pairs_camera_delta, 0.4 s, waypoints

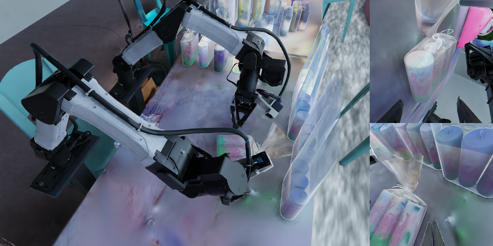R 155 130 588, 76 6 65, 29 86 -42, 0. L 160 3 708, -25 96 -15, -5 -16 -99, 67. Camera 606, -8 -66 -75

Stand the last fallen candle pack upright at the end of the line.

R: position x=-12 y=+36 z=+58 rotation rx=+1.8 ry=-3.7 rz=+4.6 | L: position x=+2 y=+29 z=+34 rotation rx=+1.9 ry=+0.7 rz=-0.2 grip=+1
